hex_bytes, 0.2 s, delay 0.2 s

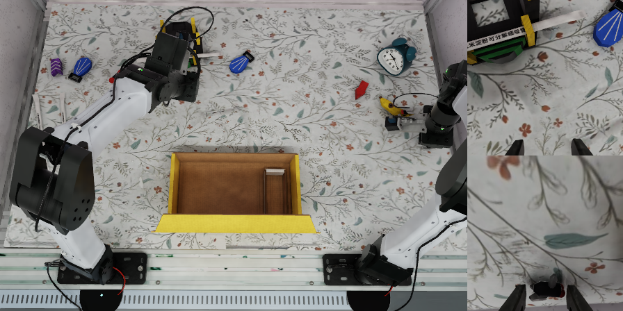R 509 848 324, 25 97 -5, 22 0 98, 37. L -111 777 443, 18 85 50, 97 -7 -24, 36. Camera 867, 1 95 31, 100 -1 0

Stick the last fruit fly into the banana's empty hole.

7FF8038058008008009958008008008008008009B6
